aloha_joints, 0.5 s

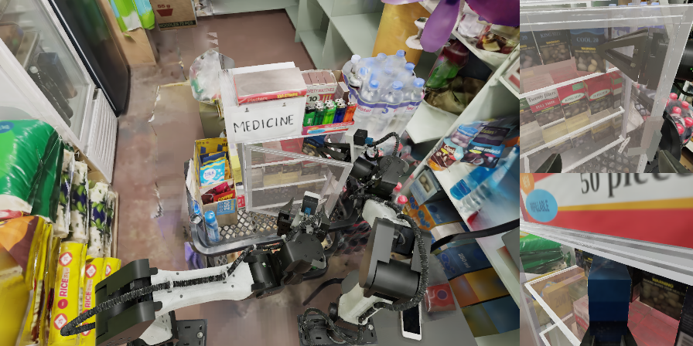R joints -19 95 50 60 -71 17, 414 -205 292, 60 79 8, 80 -60 -4, 17. L joints -74 89 58 17 -52 -11, 246 -143 272, 92 -35 -15, -35 -94 -1, 70. Camera -84 -4 901, 57 -3 -82, -4 -100 1
[-1.291, 1.556, 1.013, 0.289, -0.916, -0.190, 0.75, -0.334, 1.657, 0.876, 1.045, -1.244, 0.294, 0.18]

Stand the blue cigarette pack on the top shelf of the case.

[-1.291, 1.556, 1.013, 0.289, -0.916, -0.190, 0.75, -0.266, 1.587, 0.813, 1.012, -1.023, 0.228, 0.14]
